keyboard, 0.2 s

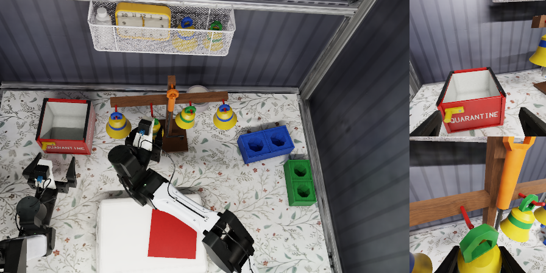R -38 972 480, 26 17 95, 97 -1 -26, 46. L -314 1047 396, 8 0 100, 99 7 -8, 92. Camera 1205, 11 90 43, 99 -12 0

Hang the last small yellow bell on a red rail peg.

R> f1 w1 x46
